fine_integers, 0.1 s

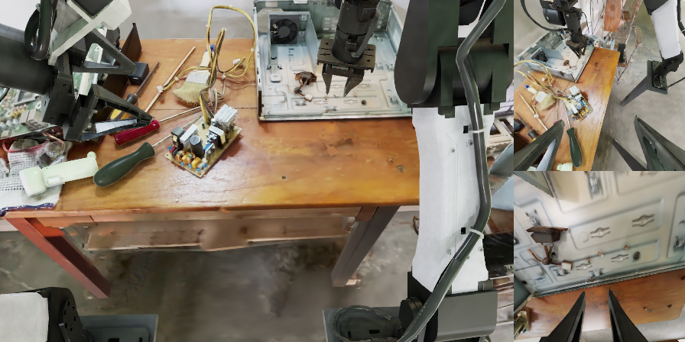R 465 -190 59, 3 -1 -100, -23 -97 1, 28. L 249 130 251, 24 -78 -58, -95 -31 2, 91. Camera -82 0 548, 58 -4 -81, -4 -100 2
46470,-19023,5924,31094,-3684,497,2846,24867,12960,25120,19349,-13961,9882,9093

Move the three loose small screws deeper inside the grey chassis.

45872,-18215,3725,31091,-3588,-269,2908,24866,12959,25120,19337,-13961,9880,9179
